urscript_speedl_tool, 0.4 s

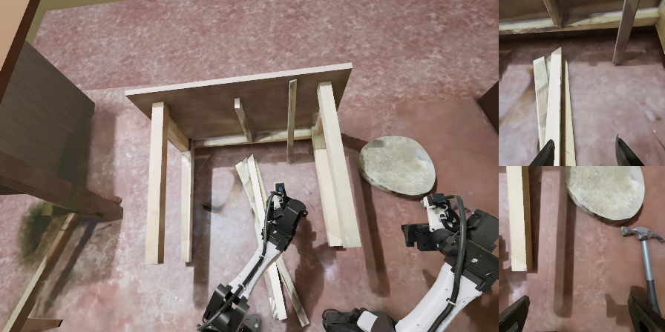R 384 838 143, 0 87 49, 100 -1 3, 92. L -30 989 291, -15 61 78, 99 10 11, 51. Camera 1150, -13 91 40, 99 14 0

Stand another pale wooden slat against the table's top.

speedl(in_tool([0.000, 0.000, 0.000, 0.00, 0.00, 0.00]), a=5) # right
rq_move(0) # right
speedl(in_tool([-0.110, -0.058, -0.073, 0.02, -0.47, -0.04]), a=5) # left
rq_move(113) # left
